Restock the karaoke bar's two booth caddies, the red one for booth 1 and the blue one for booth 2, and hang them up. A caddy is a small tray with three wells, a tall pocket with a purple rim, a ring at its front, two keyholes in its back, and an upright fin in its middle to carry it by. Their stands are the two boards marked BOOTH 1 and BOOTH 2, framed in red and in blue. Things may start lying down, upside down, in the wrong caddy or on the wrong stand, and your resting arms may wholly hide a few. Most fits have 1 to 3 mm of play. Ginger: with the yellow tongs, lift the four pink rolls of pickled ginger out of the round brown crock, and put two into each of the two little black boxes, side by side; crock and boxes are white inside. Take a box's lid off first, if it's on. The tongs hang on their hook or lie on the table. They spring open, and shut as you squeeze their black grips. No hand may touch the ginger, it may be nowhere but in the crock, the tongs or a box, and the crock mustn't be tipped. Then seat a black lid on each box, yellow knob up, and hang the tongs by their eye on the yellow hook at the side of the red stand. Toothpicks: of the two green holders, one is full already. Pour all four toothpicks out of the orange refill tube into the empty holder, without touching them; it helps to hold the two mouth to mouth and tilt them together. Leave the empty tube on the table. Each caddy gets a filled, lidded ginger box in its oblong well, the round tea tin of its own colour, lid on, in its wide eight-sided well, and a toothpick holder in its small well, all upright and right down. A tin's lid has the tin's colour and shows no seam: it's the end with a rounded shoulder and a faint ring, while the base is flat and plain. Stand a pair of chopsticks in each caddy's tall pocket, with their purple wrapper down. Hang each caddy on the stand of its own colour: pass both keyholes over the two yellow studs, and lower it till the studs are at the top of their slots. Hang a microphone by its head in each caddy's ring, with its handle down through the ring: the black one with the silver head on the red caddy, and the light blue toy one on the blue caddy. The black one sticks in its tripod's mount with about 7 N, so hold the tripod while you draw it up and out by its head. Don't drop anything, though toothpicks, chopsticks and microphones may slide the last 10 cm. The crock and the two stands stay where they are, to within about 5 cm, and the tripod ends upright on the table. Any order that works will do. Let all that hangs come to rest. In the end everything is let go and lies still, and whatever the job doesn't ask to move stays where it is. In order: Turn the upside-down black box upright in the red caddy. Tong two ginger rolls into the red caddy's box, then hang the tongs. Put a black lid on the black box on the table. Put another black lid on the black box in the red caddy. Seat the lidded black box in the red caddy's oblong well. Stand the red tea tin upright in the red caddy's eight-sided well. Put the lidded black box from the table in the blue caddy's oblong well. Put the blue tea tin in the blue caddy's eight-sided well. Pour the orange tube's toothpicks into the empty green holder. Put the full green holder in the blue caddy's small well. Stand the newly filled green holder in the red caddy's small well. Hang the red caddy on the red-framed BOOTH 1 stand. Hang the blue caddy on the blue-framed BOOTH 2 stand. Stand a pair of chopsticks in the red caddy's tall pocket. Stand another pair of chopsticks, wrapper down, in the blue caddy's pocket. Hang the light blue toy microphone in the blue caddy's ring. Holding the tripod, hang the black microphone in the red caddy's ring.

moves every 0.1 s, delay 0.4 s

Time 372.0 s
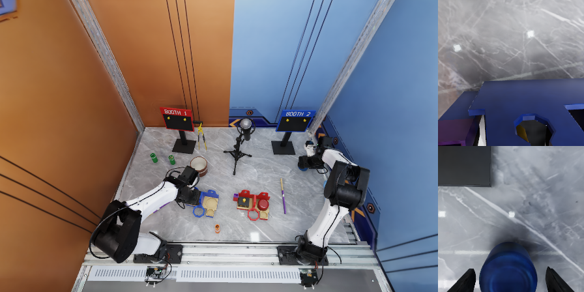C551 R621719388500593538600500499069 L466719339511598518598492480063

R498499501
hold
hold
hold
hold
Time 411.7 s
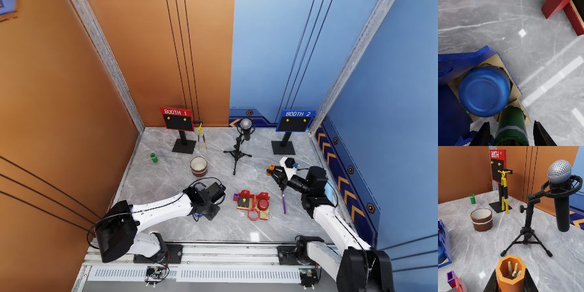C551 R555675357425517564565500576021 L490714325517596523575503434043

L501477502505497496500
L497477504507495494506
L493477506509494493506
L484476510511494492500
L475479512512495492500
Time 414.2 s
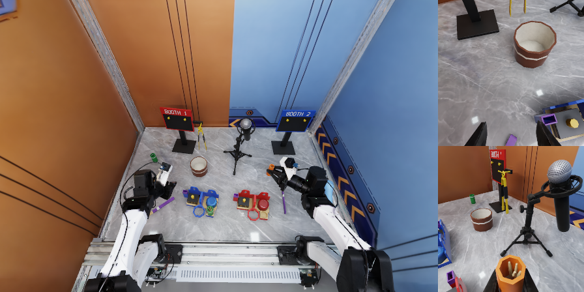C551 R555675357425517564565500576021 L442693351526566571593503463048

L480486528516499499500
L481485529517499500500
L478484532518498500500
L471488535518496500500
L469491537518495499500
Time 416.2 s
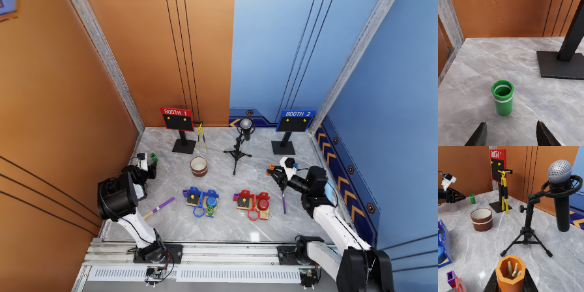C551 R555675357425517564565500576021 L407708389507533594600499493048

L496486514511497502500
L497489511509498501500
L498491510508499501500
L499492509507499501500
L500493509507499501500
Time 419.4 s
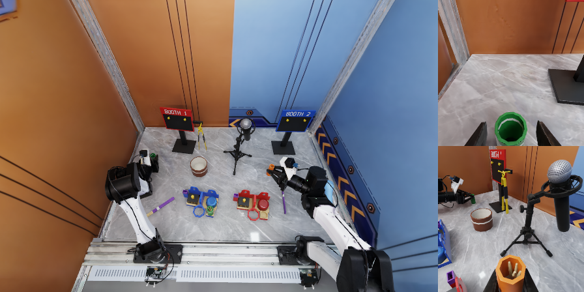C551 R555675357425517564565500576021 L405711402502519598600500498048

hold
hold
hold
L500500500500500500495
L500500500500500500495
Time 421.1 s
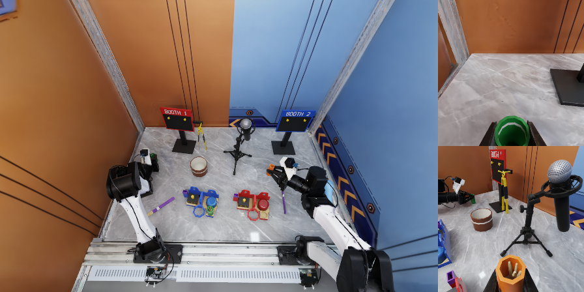C551 R555675357425517564565500576021 L405712404501519598600500498029

R492497501506496497500 L502493499498501498500
R483494502512492494500 L504485498496502496500
R474492503517488492500 L508476496496506491500
R470488503520486492500 L510467495498509486500
R469484505522486492500 L515466492499512481500
R469480506523486493500 L517470489498514478500
R468479505524485493500 L523474484496515476500
R467480504523485494500 L529474480496516476500
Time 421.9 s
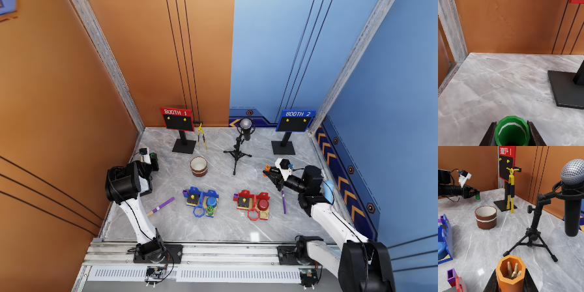C551 R550678357421518559559493580021 L406709404504521598600496497029

R467482504523485495500 L537475476495516476500
R468483503523485495500 L541479471493516476500
R477484503518489497500 L533487476493513481500
R478484502518489498500 L533488475493513482500
R475484503518489498500 L537489473492513481500
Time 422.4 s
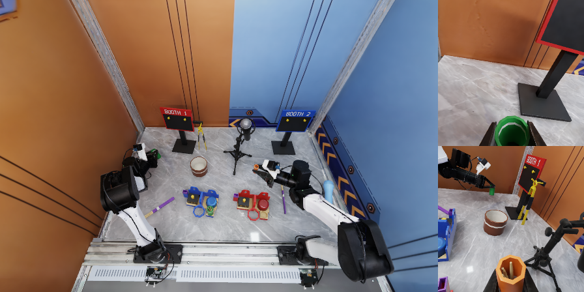C551 R538676358413515547542472586021 L413698400523518596594472483029

R477487502516490498500 L534491475492512484500
R476487502516489498500 L536486474493512484500
R476487503517489499500 L537485472492512483500
R477488503515489499500 L534489472492511484500
R476489502515489499500 L536488471491511484500
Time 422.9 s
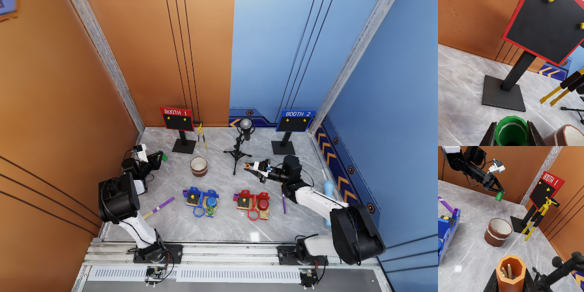C551 R528675360408513537528456585021 L424693392539517590582450474029

R475488502516489499500 L536488470490512483500
R476488502515490500500 L534490471490511485500
R475490503515489500500 L535488470489511484500
R474491503516489500500 L536488469488511484500
R476491503515489500500 L533490470488511485500
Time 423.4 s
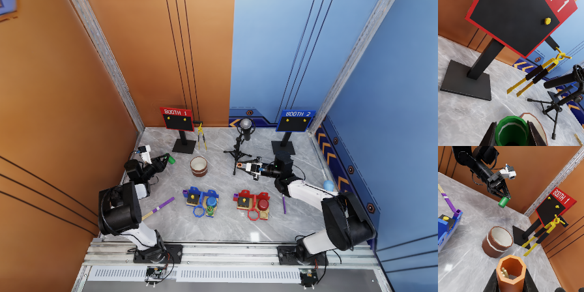C551 R520673362404511527516443581021 L435687385553515584568434469029

R475491502515489501500 L533490470488511485500
R474491502516488501500 L533490469487511484500
R476492502514489501500 L531492470487510486500
R475492502515489501500 L532489469487511486500
R474492502515489501500 L532488469486511485500
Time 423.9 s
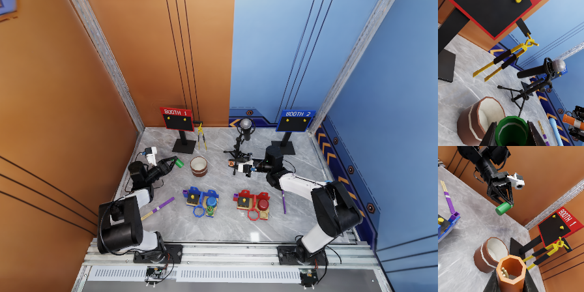C551 R510672363402509516506431572021 L448681376565512575551420468029

R476493502514490501500 L529492472486510487500
R475495501513489501500 L530491471485510487500
R474497501513488501500 L531490471485511486500
R477498501511490501500 L526492474486509488500
R475499500512489501500 L526491474486510488500
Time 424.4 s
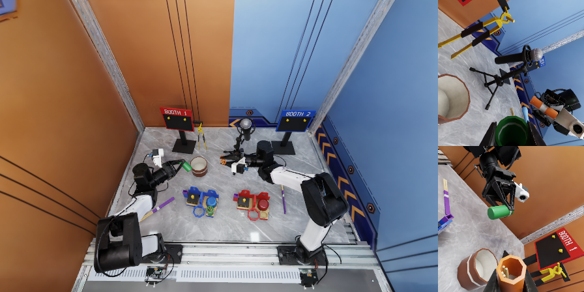C551 R501670366400507505498420560021 L460675366575508565534410473029

R473499499513488501500 L528488474485511488500
R478499500511490501500 L522492478488509490500
R478500499511490502500 L521492480488510491500
R479501498511489502500 L519493483488509491500
R482500499509491502500 L515493486491508493500
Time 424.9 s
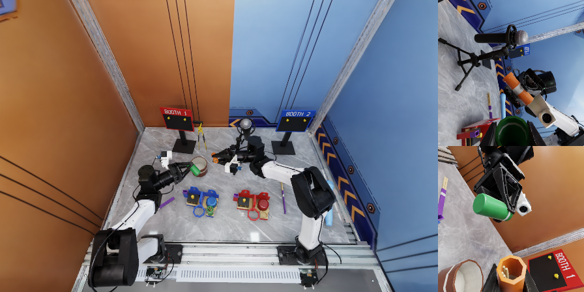C551 R491668367400505494493411546021 L472669358584504554517403482029

R482500497509491502500 L516491487492509493500
R482500495509491502500 L514490490493508493500
R485500497507492501500 L512490492495507494500
R486502496507493501500 L512489494495508494500
R488503495507493501500 L510488496496507494500
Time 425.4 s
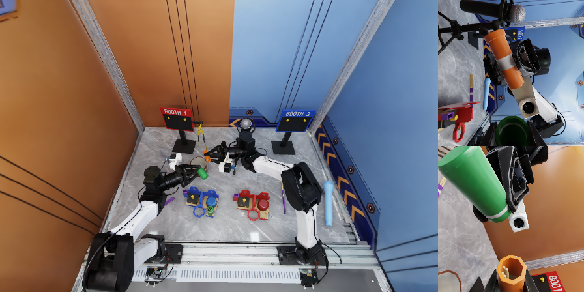C551 R483667368401503484492405531021 L480667352590502544504400495029

R489503496506494501500 L509488497497507495500
R489503496505494501500 L507490498498506496500
R490503495504494501500 L506492500498505497500
R491502496504494501500 L506494500498505498500
R491502495504495501500 L504494498499504499500
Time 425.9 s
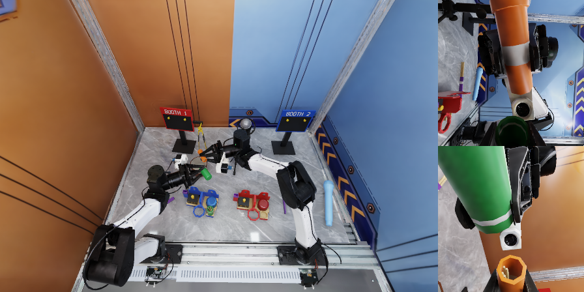C551 R478666367403503476492402519021 L485666351593500537497400506029

R490502495504495501500 L502493497501503499500
R492503496502496500500 L501493496502502499500
R493503497500497500500 L501494497502502500500
R496504499 L501495497
R497504499 L501495497
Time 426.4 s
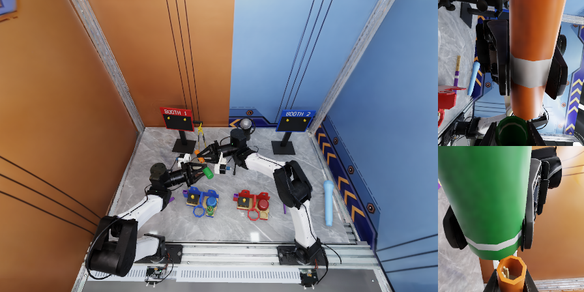C551 R476666366404502471494401512021 L487666352594499533495401512029

R497503499 L501496497
R497503499 L500497497
R497502500 L500498498
R497501499 L500498498
hold
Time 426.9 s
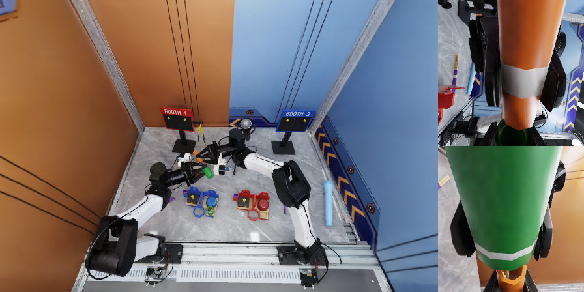C551 R475666365405502469494401510021 L487665352595498532494401511029

hold
hold
hold
hold
R502499501 L499500501
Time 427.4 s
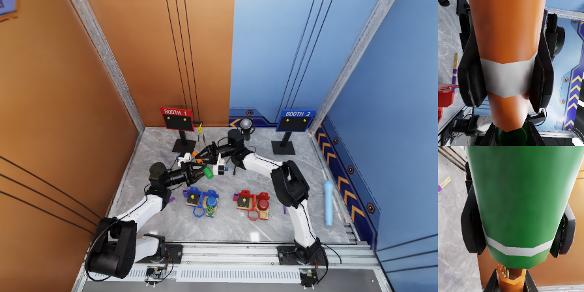C551 R474667365405502468494401511021 L487664351595498531495401511029

R503498501 L499500502
R504497500501501500500 L498500503
R505497499 L498500504
R506496498 L497501504
R508495497 L497502505
R508495494 L496504507
R507494492 L496504508
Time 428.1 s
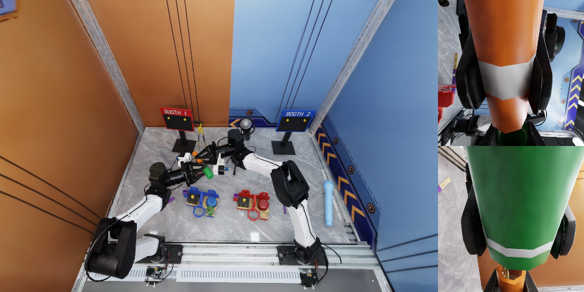C551 R474667365405502468494401511021 L487664351595498531495401510029

R507489491504500502500 L496505508501499500500
R507484492506500503500 L496504507502499501500
R507482494509501505500 L496504505506499503500
R507482494512501507500 L497503504509499504500
R506482495515501508500 L497505504510499506500
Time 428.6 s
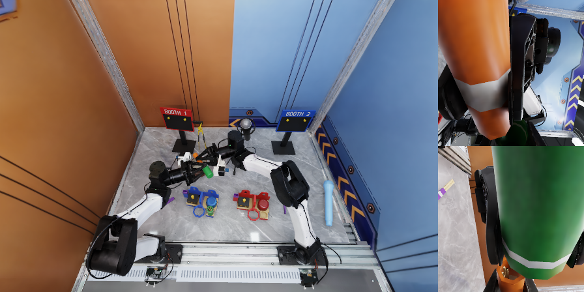C551 R474669364405503468492401514021 L487665352595499530495401511029

R506482496517501509500 L497506503511499507500
R506481496519501511500 L497506503513499508500
R506481495520501511500 L498506502514500509500
R506483495521501512500 L498505501516500510500
R506484495521501512500 L498504500517500510500
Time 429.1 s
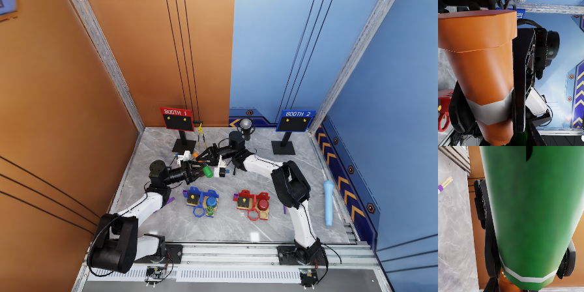C551 R475667363405502468496400506021 L487665353595500530499400502029

R506484495522501513500 L498505500518500510500
R506486496522501513500 L498506501518500511500
R506489496522502513500 L498506502518499511500
R505493496521502512500 L498505502519499511500
R505496497520502511500 L498504502519499511500
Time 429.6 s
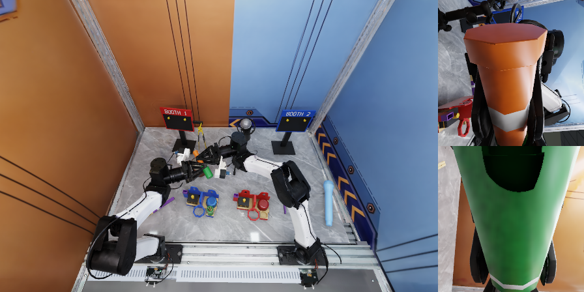C551 R475663363405497467508401486021 L487666354595504530509402484029

R504497498520502511500 L497504503519498511500
R504500498519502511500 L497504504518498511500
R503502499518502511500 L497504504518498510500
R503503499517502510500 L497504504517498510500
R503502499516502510500 L498504504516498509500
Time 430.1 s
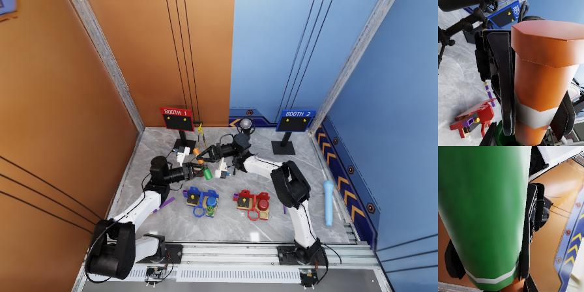C551 R476658360407492465522410462021 L486667353595509531521410462029

R503500499515502509500 L498502503515499509500
R503500499514502509500 L498501503514499508500
R502501500512502507500 L499500503511499506500
R502502501509502506500 L499500503509499505500
R501502502506502504500 L499499503506499503500
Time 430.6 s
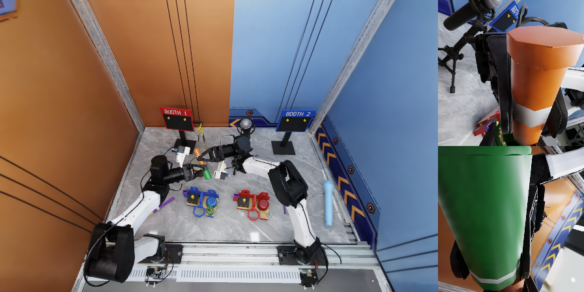C551 R477658359408489463531423445021 L486668354593513534531423444029

R501502503504502503500 L499498503504499502500
R501502503503502502500 L499498503503498501500
R500502503502502501500 L499497503502498501500
R500502504 L499497503
R500502504 L499497502
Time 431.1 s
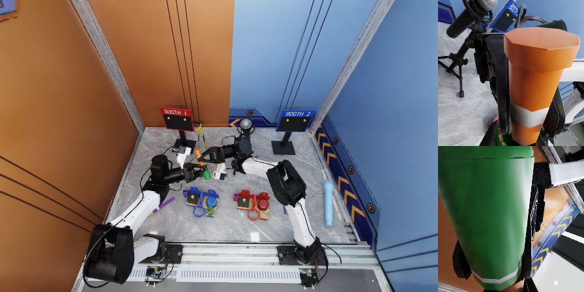C551 R478657358408487462536431437021 L486669354592515535535432436029

R499501505 L500500501501499500500
R499499505 L501502499
R498497506 L502504498
R498495506 L502506496
R499494506 L502507495
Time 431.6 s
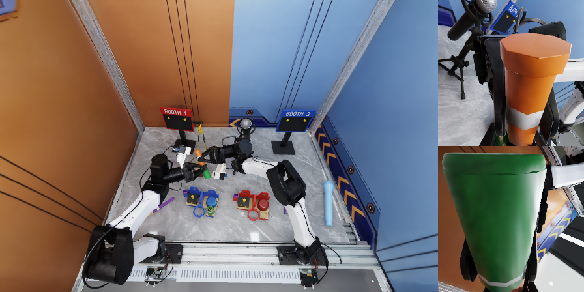C551 R478657358408487462537434434021 L485668355592515536536433435029

R499494505 L501509494
R500496504 L501509495
R500498503 L500509496
R501499503 L500508497
R501498503 L500508497
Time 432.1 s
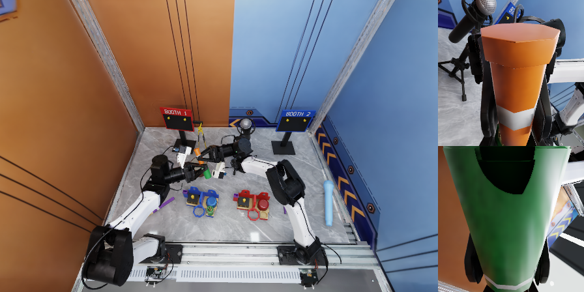C551 R477657359408487462537434434021 L486668355592515537537435434029

R501498502 L500508497
R501498502 L500508497
R501499502 L500507497
R501498502 L500504498
R501498502
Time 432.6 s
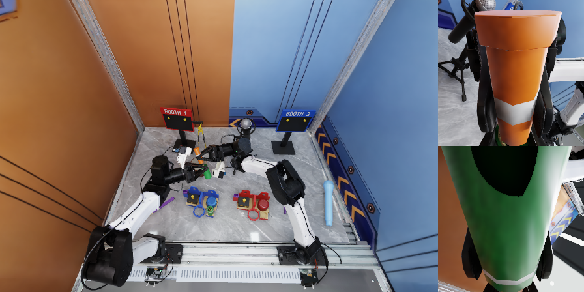C551 R477656360408487462537434435021 L486668354592514538537435434029

hold
hold
hold
hold
R508497503 L495503494499502500500
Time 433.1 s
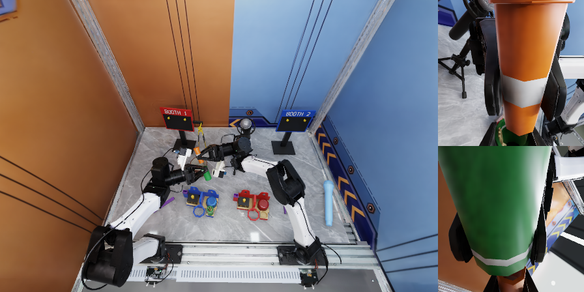C551 R477656360408487462536433435021 L486670354592515537537434435029

R516495506500499500500 L490505489
R518497513496500498500 L485506487499501501500
R517501517491502495500 L482507489500499502500
R515505513485503492500 L484507492503495505500
R514506508481503490500 L486510493505492507500
R517506504477503489500 L492511495507487510500
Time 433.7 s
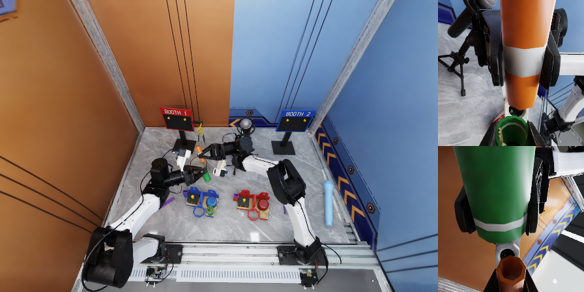C551 R479655362408487463535432436021 L485671352592514537536433435029

R521498502477504490500 L495513500509481512500
R525493501478505491500 L509514498510480512500
R526495501478506492500 L519515496510480512500
R525499500478506492500 L525513496509481511500
R523503501478506493500 L525508500510481509500
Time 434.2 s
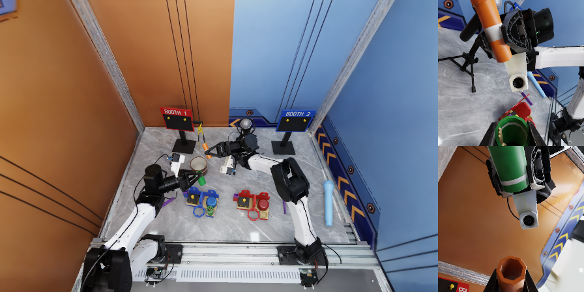C551 R486661369405490471524416451021 L480672348588516545545440434029

R518502500483505495500 L515503507509482507500
R518502499484505495500 L515501508509483506500
R519502498483505495500 L518500507508484506500
R518500497485504496500 L520499504507487505500
R520501498484505496500 L523497503508488505500
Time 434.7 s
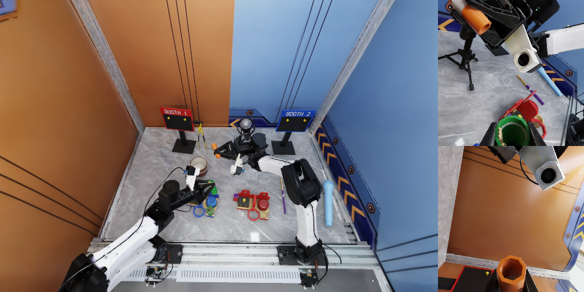C551 R495663371402494480511404476021 L494677339582521554557454432029

R522504498483505496500 L524492505509487504500
R520505497484504496500 L524487505509489503500
R521505497484504497500 L527486503509489503500
R522506497483504497500 L529488503509489503500
R519505495485503497500 L526490503508490503500
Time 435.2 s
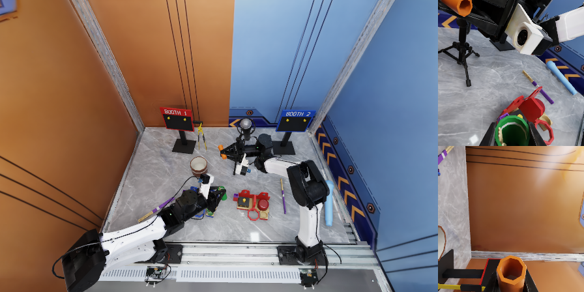C551 R503667373401497487504400497021 L505683335575526561566463435029

R521506495484504497500 L528493501507490505500
R522507495483504497500 L529493502507489506500
R520506493485503497500 L526493503507490505500
R521507495484503498500 L526498501507490507500
R520507494484502498500 L523500502507489508500
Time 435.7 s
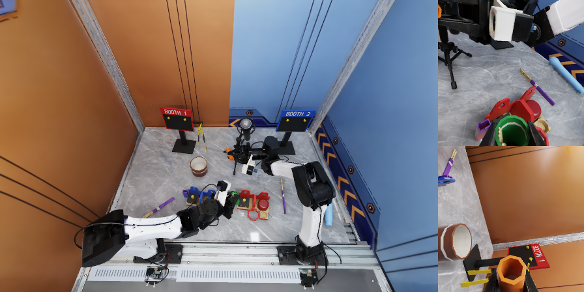C551 R511673375400500495499402519021 L519685330570528565571472436029

R519508493484502498500 L524500502507490508500
R513503492489501499500 L514500502505492507500
R510501491491500499500 L508502504505492508500
R508500490492499500500 L508503504504492508500
R509500490493499500500 L511504502504493508500
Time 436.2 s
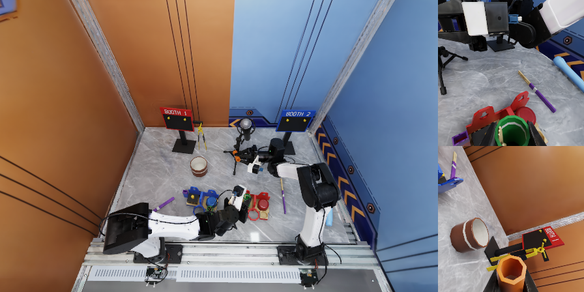C551 R519679377400503503498408539021 L532685328564529571577481439029

R509500490494499500500 L509505501504494508500
R508499490495498500500 L506505502503494508500
R507498489495498500500 L505504503503495507500
R506498489495498500500 L505503503503495507500
R506498488495498500500 L505504503503495506500
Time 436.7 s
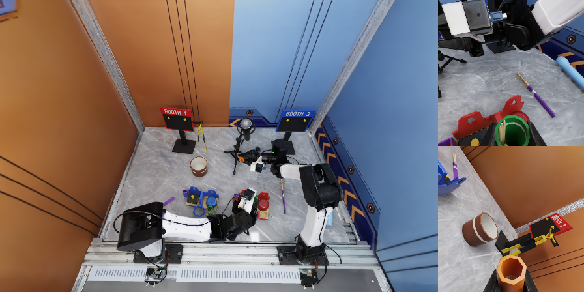C551 R524683377400505506499414551021 L538685326559529575580487442029

R505496488496497500500 L505505502503495506500
R503495488498497501500 L503504503503496506500
R502493488500497501500 L500503503502496505500
R501492487501496501500 L498501504502496504500
R501492488502496501500 L498501504502497504500
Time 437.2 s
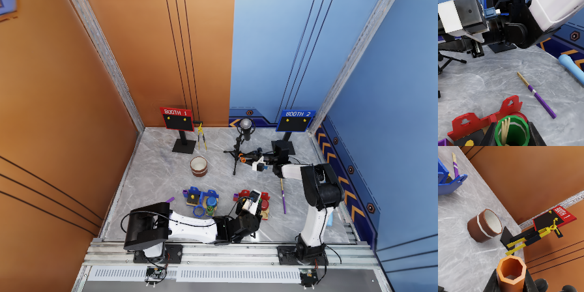C551 R526685378401507508499418557021 L541686325557530577582490443029

R501491488502496501500 L499501504502497504500
R500492490502497501500 L499501504502497504500
R500496493 L499501503502497504500
R500499496 L499502502501498503500
L499502501
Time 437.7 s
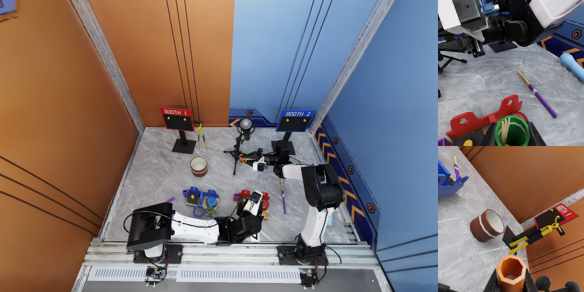C551 R527685377401507508499419559021 L542687325555530578583492444029

hold
hold
hold
hold
hold
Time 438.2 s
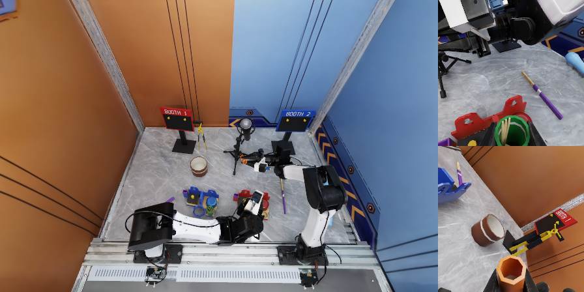C551 R527683375400506505498419558021 L542687326552531580584496446029

hold
R510509502492502499500 L512505496502498503500
R520517504484505499500 L525510493503497506500
R528525505477507498500 L529517491504496509500
R531529505473507499500 L523521493504495510500
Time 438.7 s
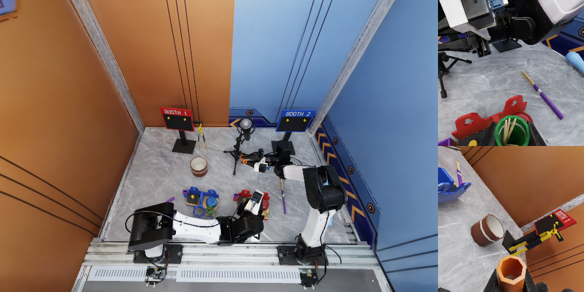C551 R527683375400506506498418558021 L542687326552531580584496446029

R529530504470507499500 L512522497504493509500
R527532503469506500500 L507521500503493508500
R526535502467506501500 L503519501503494506500
R525537502466507502500 L501517501502495505500
R523537503466507502500 L499515501501495504500
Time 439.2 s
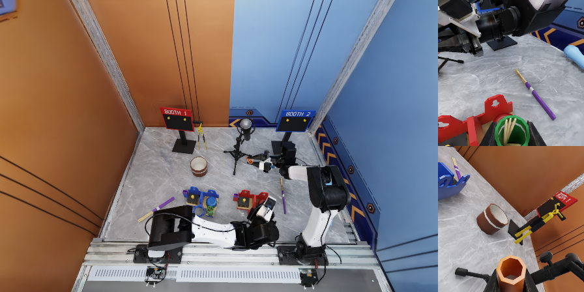C551 R536688377401509513503428570021 L553692323548532582585504448029

R522535504467507503500 L500514501501496503500
R519533505467507503500 L499512501501496502500
R518531508468508504500 L498512501501497502500
R514528508470508504500 L498512501501497502500
R512528507472508504500 L499511501500497502500
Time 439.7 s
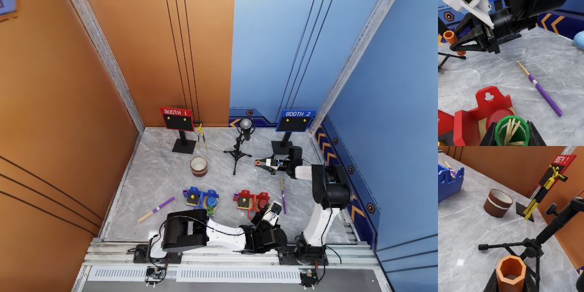C551 R547698379403513521512454588021 L556699322541532585587514453029

R507522506479506503500 L499507500
R504520504483505502500 L498505500
R503520503486504501500 L496503500
R502522502489504501500 L496503501
R502524501491503501500 L497503501
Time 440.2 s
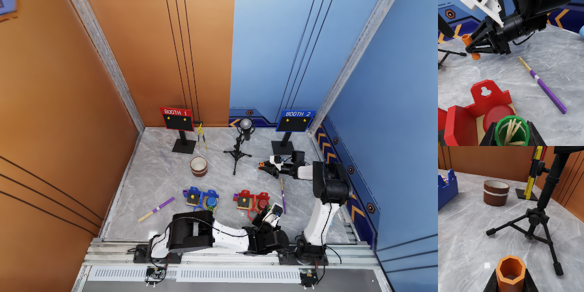C551 R554707380404516525522484596021 L556703323538533586588517455029

R502524500492502500500 L497503501
R502520501494502500500 L497502501
R502519501494501500500 L498502500
R501520500494501500500 L498502500
R501520500494501500500 L499502500
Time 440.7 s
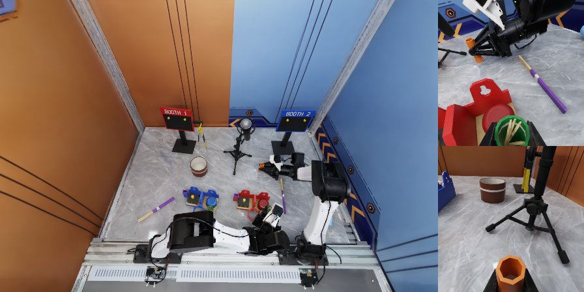C551 R554710381405517526526494596021 L556704322538533587588517455029

R501517500495501500500
R501514501496501500500
R501513501496501500500
R501513500495501500500
R501513500495501500514
